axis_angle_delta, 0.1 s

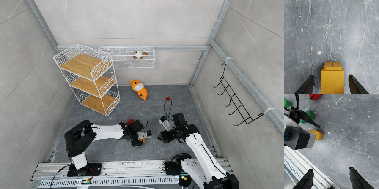R 163 -189 129, 19 52 -83, 49 -79 -37, 58. L 176 -51 26, 5 -43 -90, -99 -10 -1, 56. Camera -135 -50 904, 65 -1 -76, -2 -100 0

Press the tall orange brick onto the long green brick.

right position: 0.0 0.0 0.0; gripper: 5.8
left position: -0.3 0.6 -1.0; rotation: 0.85 0.53 0.00 1.8; gripper: 5.6
